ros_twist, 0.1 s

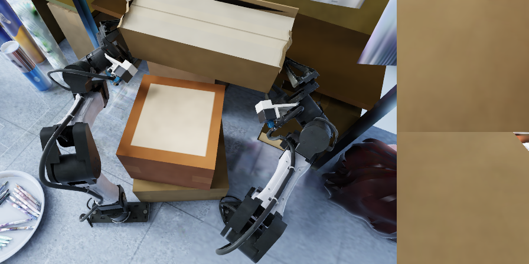R 246 -229 444, 76 58 31, -21 -23 95, 90. L 374 122 448, 37 -86 36, 12 -34 -93, 90. Camera -171 -35 890, 49 -1 -87, -1 -100 1

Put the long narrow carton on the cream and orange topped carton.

right_twist: {linear: {x: 0.000, y: 0.000, z: 0.000}, angular: {x: 0.00, y: 0.00, z: 0.00}}
right_gripper: {position: 0.088}
left_twist: {linear: {x: 0.005, y: 0.004, z: 0.001}, angular: {x: -0.03, y: 0.02, z: 0.00}}
left_gripper: {position: 0.088}
